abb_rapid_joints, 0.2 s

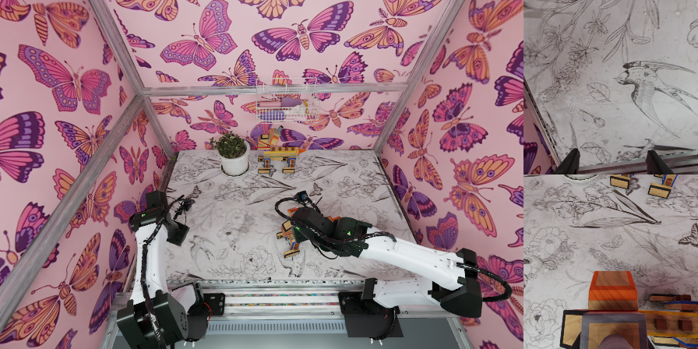R joints 64 71 66 -48 29 36, 215 -57 226, 66 25 -71, 33 -94 -3, 31. L joints 19 63 56 -67 0 40, 205 377 146, 24 9 -97, -33 -93 -17, 49. Camera -121 59 908, 62 1 -79, -1 -100 -2
T_ROB_R: MoveAbsJ [64.3,71.0,65.8,-48.2,29.5,35.6], vmax, fine, tool0;
T_ROB_R: g_MoveTo 31.0;
T_ROB_L: MoveAbsJ [18.6,63.3,56.1,-67.3,-0.5,39.7], vmax, fine, tool0;
T_ROB_L: g_MoveTo 48.6;

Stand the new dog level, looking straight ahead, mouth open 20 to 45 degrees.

T_ROB_R: MoveAbsJ [59.8,65.9,61.9,-43.2,19.2,34.8], vmax, fine, tool0;
T_ROB_R: g_MoveTo 0.0;
T_ROB_L: g_MoveTo 49.1;
